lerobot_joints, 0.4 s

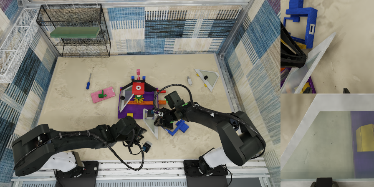R joints 30 86 40 -23 -29 -51, 214 -87 51, 1 57 -82, 100 -6 -3, 16. L joints -62 80 32 3 4 68, 153 -14 76, 24 -66 -71, -66 42 -62, 32. Camera -102 -11 898, 51 1 -86, -1 -100 -2
{"right_j1.pos": 29.8, "right_j2.pos": 86.2, "right_j3.pos": 40.3, "right_j4.pos": -23.2, "right_j5.pos": -29.0, "right_j6.pos": -51.2, "right_grip.pos": 17, "left_j1.pos": -62.4, "left_j2.pos": 80.5, "left_j3.pos": 32.0, "left_j4.pos": 3.4, "left_j5.pos": 4.5, "left_j6.pos": 67.9, "left_grip.pos": 34}

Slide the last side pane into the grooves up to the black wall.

{"right_j1.pos": 29.8, "right_j2.pos": 85.6, "right_j3.pos": 41.1, "right_j4.pos": -22.4, "right_j5.pos": -30.7, "right_j6.pos": -51.3, "right_grip.pos": 0, "left_j1.pos": -39.7, "left_j2.pos": 78.7, "left_j3.pos": 20.9, "left_j4.pos": 22.6, "left_j5.pos": 40.4, "left_j6.pos": 77.2, "left_grip.pos": 35}
